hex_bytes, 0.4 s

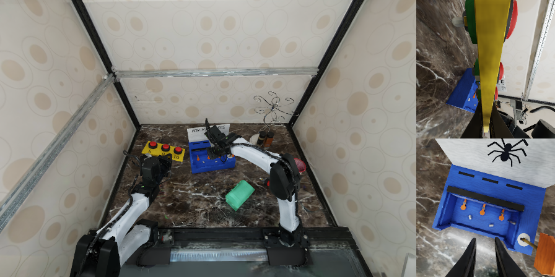R 25 735 521, -20 88 43, 91 0 41, 29. L -202 685 467, 17 34 93, 27 -92 28, 8. Camera 883, -1 76 65, 100 1 0

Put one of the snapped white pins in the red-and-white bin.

7A086992684C62B749ACF800800800800800800FFF
